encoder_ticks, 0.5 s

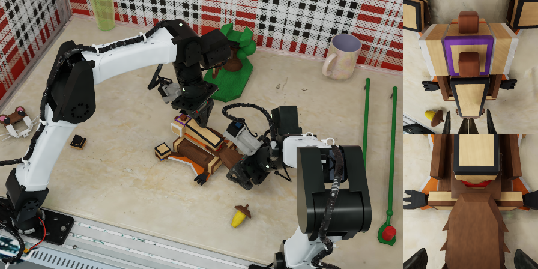R joints 17 81 36 -18 -31 -42, 257 -135 51, 23 60 -76, 93 -37 -2, 83. L joints -42 126 119 -78 14 -111, 302 -25 122, -9 -24 -97, 93 -37 0, 3. Camera -397 -216 952, 62 17 -77, 27 -96 0
2245,2972,2461,1848,1695,1566,83,1569,3479,3403,1164,2210,783,3

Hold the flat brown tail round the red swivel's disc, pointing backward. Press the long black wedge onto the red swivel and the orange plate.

2245,2972,2461,1860,1700,1570,43,1569,3479,3403,1164,2210,783,3
